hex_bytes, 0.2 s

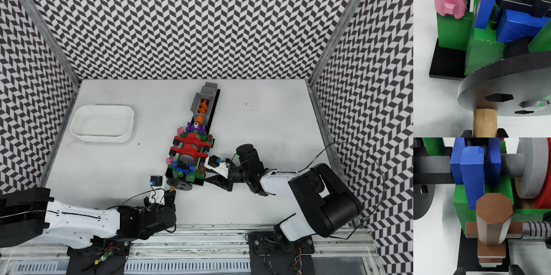R 17 831 343, -84 51 18, 21 0 98, 30. L -118 832 275, 32 55 77, 94 -25 -22, 17. Camera 880, 1 85 52, 100 -1 0

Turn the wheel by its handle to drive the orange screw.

80F7FC84A80181F801B5F7FB803800800800800FFF
